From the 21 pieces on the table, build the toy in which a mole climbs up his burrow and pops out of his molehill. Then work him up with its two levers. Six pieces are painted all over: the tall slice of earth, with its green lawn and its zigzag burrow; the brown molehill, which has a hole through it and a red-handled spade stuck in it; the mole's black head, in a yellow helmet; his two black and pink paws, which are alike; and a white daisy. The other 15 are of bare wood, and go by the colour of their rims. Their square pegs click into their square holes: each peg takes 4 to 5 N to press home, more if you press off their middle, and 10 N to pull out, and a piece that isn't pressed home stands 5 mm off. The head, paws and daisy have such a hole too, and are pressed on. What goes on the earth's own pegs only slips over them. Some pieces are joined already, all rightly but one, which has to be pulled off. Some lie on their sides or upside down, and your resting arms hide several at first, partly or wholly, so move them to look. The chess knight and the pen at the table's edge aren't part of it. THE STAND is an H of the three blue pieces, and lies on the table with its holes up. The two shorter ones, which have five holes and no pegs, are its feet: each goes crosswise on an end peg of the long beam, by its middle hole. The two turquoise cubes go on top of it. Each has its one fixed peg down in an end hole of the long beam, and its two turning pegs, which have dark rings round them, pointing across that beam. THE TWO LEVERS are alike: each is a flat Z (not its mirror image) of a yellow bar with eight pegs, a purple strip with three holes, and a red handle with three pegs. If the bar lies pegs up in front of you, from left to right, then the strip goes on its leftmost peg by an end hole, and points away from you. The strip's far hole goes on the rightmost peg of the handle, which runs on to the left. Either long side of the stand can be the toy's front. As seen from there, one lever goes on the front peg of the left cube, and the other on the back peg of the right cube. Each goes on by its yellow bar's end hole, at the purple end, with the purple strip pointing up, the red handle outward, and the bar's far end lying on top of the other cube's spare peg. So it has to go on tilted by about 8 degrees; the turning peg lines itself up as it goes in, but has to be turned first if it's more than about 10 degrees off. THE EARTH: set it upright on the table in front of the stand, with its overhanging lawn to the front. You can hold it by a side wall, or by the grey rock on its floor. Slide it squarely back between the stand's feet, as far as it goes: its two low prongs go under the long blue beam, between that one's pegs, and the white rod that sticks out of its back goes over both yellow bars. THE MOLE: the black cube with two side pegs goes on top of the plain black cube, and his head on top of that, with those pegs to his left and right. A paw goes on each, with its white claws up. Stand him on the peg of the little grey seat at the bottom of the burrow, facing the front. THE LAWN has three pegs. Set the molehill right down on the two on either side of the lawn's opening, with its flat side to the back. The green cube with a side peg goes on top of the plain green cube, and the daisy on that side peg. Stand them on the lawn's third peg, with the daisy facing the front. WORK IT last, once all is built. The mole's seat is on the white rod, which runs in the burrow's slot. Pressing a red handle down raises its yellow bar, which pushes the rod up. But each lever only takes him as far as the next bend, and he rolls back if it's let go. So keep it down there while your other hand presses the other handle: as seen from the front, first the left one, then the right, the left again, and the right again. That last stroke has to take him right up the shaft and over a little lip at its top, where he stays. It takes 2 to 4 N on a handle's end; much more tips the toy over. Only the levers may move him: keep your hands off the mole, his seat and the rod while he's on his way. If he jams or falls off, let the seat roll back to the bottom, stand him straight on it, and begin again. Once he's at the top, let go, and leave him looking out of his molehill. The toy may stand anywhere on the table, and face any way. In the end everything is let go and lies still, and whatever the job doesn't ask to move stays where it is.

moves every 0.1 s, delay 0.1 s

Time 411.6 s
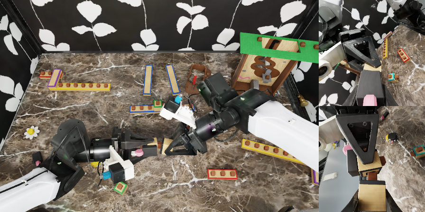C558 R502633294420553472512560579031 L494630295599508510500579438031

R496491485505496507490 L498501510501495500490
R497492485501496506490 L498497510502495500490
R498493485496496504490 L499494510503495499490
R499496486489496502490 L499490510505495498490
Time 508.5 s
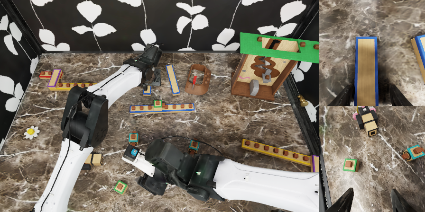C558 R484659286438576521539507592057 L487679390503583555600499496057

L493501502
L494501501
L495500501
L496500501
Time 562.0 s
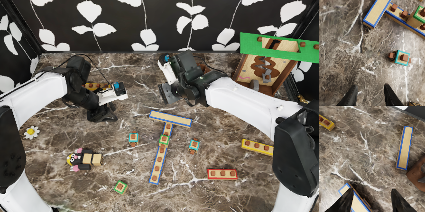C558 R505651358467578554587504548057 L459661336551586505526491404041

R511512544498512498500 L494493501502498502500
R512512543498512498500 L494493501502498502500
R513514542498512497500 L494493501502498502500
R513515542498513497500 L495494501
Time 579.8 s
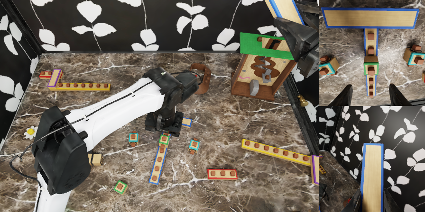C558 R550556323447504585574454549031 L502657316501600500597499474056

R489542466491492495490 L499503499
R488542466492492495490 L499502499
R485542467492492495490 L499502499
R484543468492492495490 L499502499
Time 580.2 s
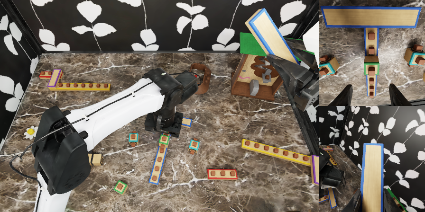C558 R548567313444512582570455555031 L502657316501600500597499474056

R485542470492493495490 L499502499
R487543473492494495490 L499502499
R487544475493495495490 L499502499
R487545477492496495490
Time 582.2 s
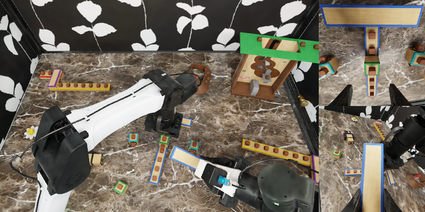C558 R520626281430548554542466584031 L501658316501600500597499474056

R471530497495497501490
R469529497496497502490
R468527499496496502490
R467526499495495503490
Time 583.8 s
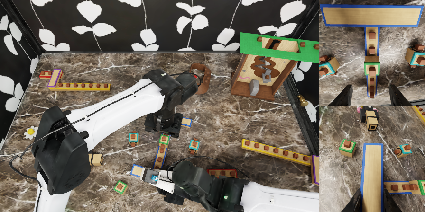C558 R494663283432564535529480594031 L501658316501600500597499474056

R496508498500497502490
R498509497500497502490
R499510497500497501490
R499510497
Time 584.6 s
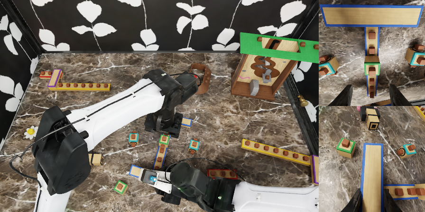C558 R492667284431563535529479594031 L501658316501600500597499474056

R501503497
R501504496
R501504496
R501504496
R501504496
R501504496
R501504496
R502504496
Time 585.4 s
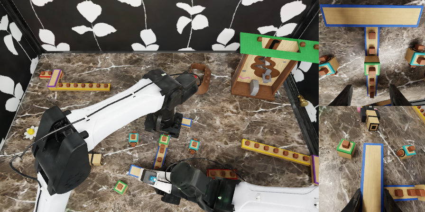C558 R492666284430563535528479594031 L501658316501600500597499474056

R501502498
hold
hold
hold
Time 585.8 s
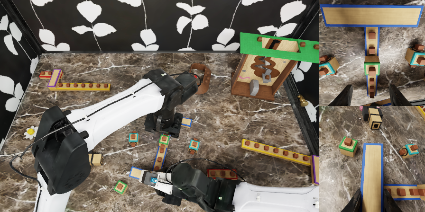C558 R492667283430563533527480594031 L501658316501600500597499474056

hold
L500506500
L501513499
L501521499501501501500
L502524500
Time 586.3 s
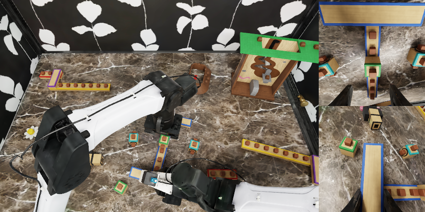C558 R492667283430563533527480594031 L501660315500600499597500474056

L504519502
L505517503
L505514504
L504513503
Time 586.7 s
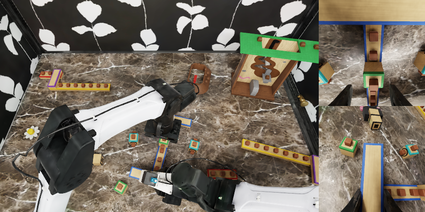C558 R492667283430563533527480594031 L501666315499600499597500474056

L503511502
L503510502
L502509502
L502510502
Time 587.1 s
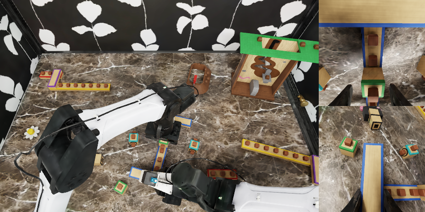C558 R492667283430563533527480594031 L501669315500600499597500474056

L502509501
L501508501
L501505501
L501503501
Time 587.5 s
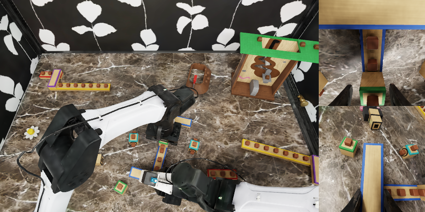C558 R492667283430563533527480594031 L501672315500600500597500474056

L501502501
L501502500
L500502500
L500502500
L500502500
L500502500
L500502500
L500502500
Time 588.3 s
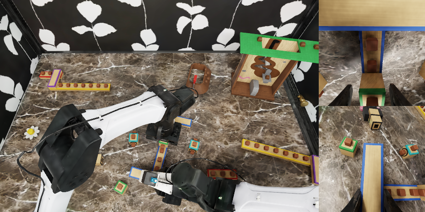C558 R492667283430563533527480594031 L501672316500600500597500474056

hold
hold
hold
hold
L500500499500500500460
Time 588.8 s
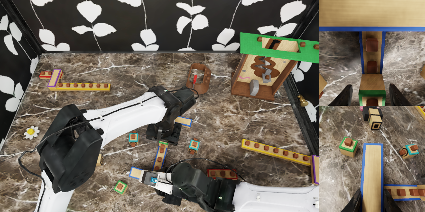C558 R492667283430563533527480594031 L501672316500600500597500474056

L500500499500500500460
L500500499500500500462
L500500499500500500470
L500500500500500500470
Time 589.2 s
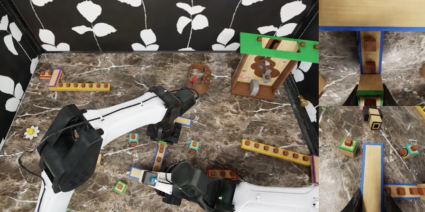C558 R492667283430563533527480594031 L501673316500600500597500474031

L500500500500500500470
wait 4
L499503499499500501490
L498505498
L497506498498500502490
L496509497498500502490
L495511496497500503490
L495513495497500503490
L495513495497500503490
L495512495497500503490
L495512495497500503490
L495512495497500503490
L495512495497500503490
L495513495497500503490
L495513495497500503490
L495512496497500503490
L495512495497500503490
L495512495497500503490
L495512495497500503490
L495512495497500503490
L495512495497500503490
R500505500500501501490 L495512495497500503490
R499510500 L495512495497500503490
R500511500 L495513495497500503490
R502514499 L495513495497500503490
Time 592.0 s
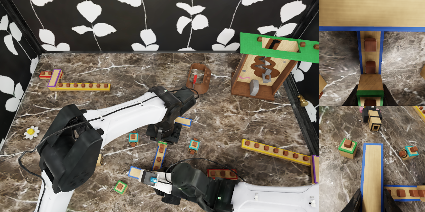C558 R492668283429562534527480594031 L501673316500600500596500474031

R502511499 L495512495497500503490
R501509499 L495512495497500503490
R502511499 L495512495497500503490
R502511499 L495512495497500503490
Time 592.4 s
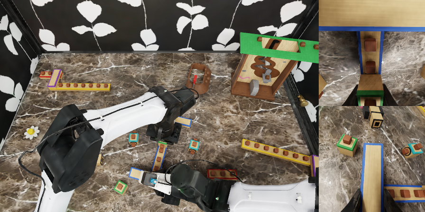C558 R492670283429562534527480594031 L501673316500600500596500474031

R503512499 L495513495497500503490
R503508498 L495512495497500503490
R504506498 L495512495497500503490
R504506498 L495513495497500503490
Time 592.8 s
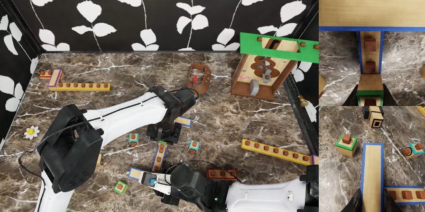C558 R491672284428561534527480594031 L501673316500600501596500474031

R504506498 L495512495497500503490
R504506498 L495512496497500503490
R504506498 L495512495497500503490
R504506498 L495512495497500503490
R504506498 L495512495497500503490
R504506498 L495513495497500503490
R504506498 L495512495497500503490
R504506499 L495513495497500503490
R504506499 L495512495497500503490
R504506499 L495512495497500503490
R504506498 L495512495497500503490
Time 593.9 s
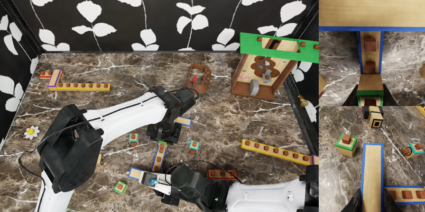C558 R491672284428561534528480594031 L501673316500600501596500474031

R504506498 L495512496497500503490
R504507499498501497490 L495512496497500503490
R505509500498501495490 L495512496497500503490
R503509503499499496490 L495512495497500503490
R502509506500497497490 L495512495497500503490
R501509506501496497490 L495512495497500503490
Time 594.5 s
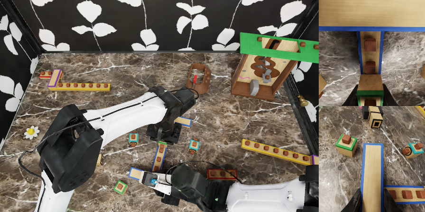C558 R491672284428560534528480594031 L501673316500600501596501473031

R501509506501504497490 L495512495497500503490
R501510506500513497490 L496512495497499503490
R501509506500506497490 L496513495496499503490
R503509507501497496490 L496513495496499502490
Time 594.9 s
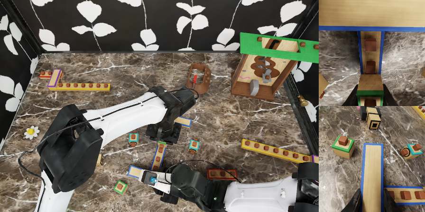C558 R490672285428559536530479593031 L501673316499600501596501472031

R503510504500499496490 L497512495496498502490
R503511503499506496490 L497513494496498502490
R503510504500506496490 L497513494496498502490
R503509506501504496490 L497513494496498502490
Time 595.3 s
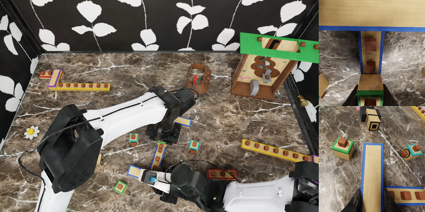C558 R490672285427558536530480593031 L501673316498600501596502472031

R504509506500502496490 L498512494496497501490
R503509504500501496490 L498513494496497501490
R503509503500501496490 L498513494496497501490
R503509503500501495490 L498513494496497501490
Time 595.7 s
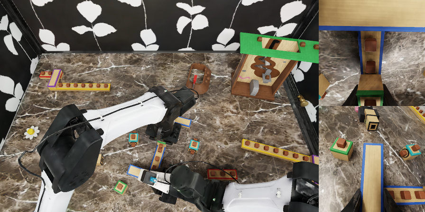C558 R490672285427557537531480593031 L501673316498600502596502471031

R504509503500501495490 L498513494496497501490
R504509503500501495490 L498513494496497501490
R504509503500501495490 L498513494496497501490
R504509503500501495490 L498513494496497501490
R503509503500501495490 L498512494496497501490
R503509503500501495490 L498513494496497501490
R504509503500501495490 L498513494496497501490
R504509503500501495490 L498513494496497501490
R504509503500501495490 L498513494496497501490
R501507506495501493490 L497513494496497502490
R499506507490502491490 L497512494496497501490
R501509506484502487490 L498513494496497501490
R504512503481501485490 L499513493495496501490
R508514499481501484490 L499513493495496501490
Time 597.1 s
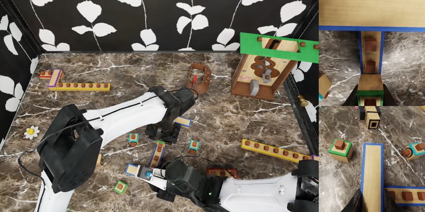C558 R488672286430564531530487594031 L500672316497600502595503470031

R510516497481500484490 L500513493495495501490
R511517496484500485490 L500513493495495501490
R512518495485500487490 L500513493495495501490
R521528490488500485490 L500513493495495501490
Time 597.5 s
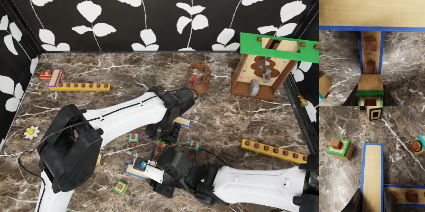C558 R488673286436574521530499595031 L500672316497600502595503470031

R529538485490500483490 L500513493495495501490
R529537485492500484490 L500513493495495501490
R535542483488500479490 L500513493495495501490
R542546479484500475490 L500513493495495501490
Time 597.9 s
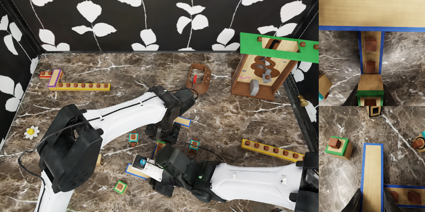C558 R488674286437576518530502595031 L500672316497600502595503470031

R543547479489500477490 L500513493495495501490
R544547478495500481490 L500513493495496501490
R544546479493500480490 L500513493495496501490
R543545480490500478490 L500513493495496501490
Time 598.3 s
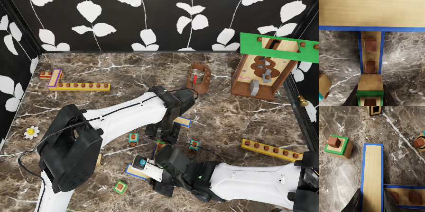C558 R488674286437575519530502595031 L500672316497600502595503470031

R533534486491500481490 L499513493495496501490
R522522489493500486490 L499513493495496501490
R512511494496500492490 L500513493495496501490
R502499499498499497490 L500513493495496501490
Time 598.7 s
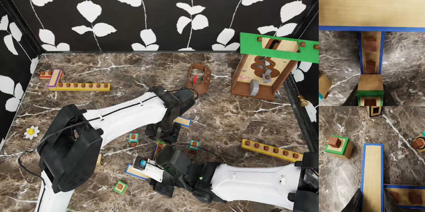C558 R488674286437575519530501595031 L500672316497600502595503470031

R502499499499499497490 L499513493495496501490
R503501499498500497490 L499513493495496501490
R503501499499500497490 L499513493495496501490
R503501499499500497490 L500513493495496501490
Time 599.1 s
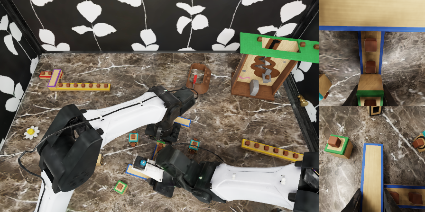C558 R489674286437576519530501595031 L500672316497600502595503470031

R503501499499500497490 L499513493495496501490
R503501499499500497490 L499512493495496501490
R503501499499500497490 L499512493495496501490
R503501499499500497490 L499512493495496501490
R503501499 L499512493496496501490
R502500499 L499512493496496501490
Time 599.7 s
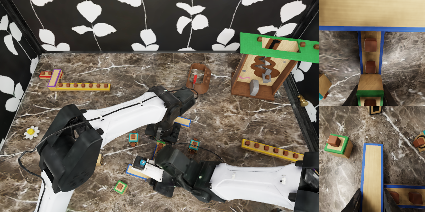C558 R489674286438576518530502595031 L500672316497600502596503471031

R502500499 L499512493496496501490
R502500499 L499512493496497501490
R502500499 L499512493496497501490
R501500499499500499514 L499506497496497501490
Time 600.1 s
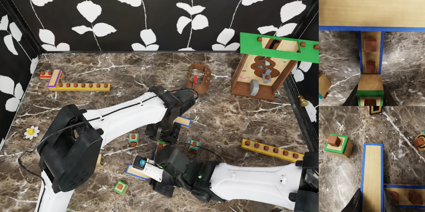C558 R489674286439577518530502595031 L500672316497600502596503471031

R500500500500500499511 L500500500496497501490
R500500500500500499510 L500500500496497501490
L499501499496497501490
R499490502 L500501499497497500490
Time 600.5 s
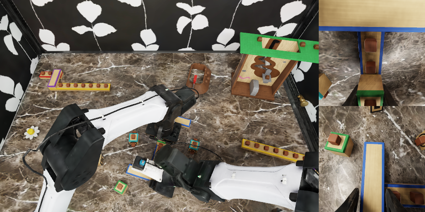C558 R489675286439578517530502595041 L500672316496600501596504471031

R499481502 L500501499497497500490
R501467501500501502500 L500501499497497500490
R500453501500501505500 L499501499497497500490
R498454501500502506500 L499501499497498500490
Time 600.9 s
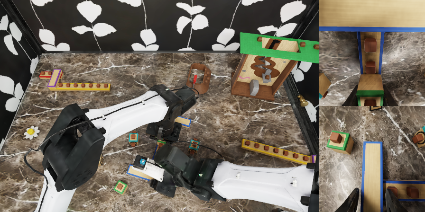C558 R491671285442579517530502595041 L501672316496600500596504472031

R504456498497504508500 L499501499497498500490
R512461495494507510500 L499501499497498500490
R516461493492509511500 L499501499497498500490
R518460491490510515500 L499501499498498500490
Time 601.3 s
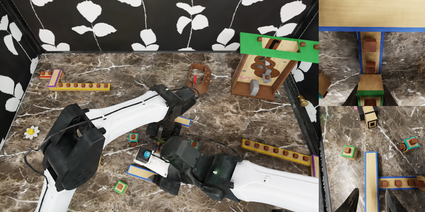C558 R493657286437575519535505593041 L501672316496600500596504472031

R520464488487510515500
R518474489488508512500 L499501498
R517472489487509514500 L499493498
R518470489485510516500 L498484498
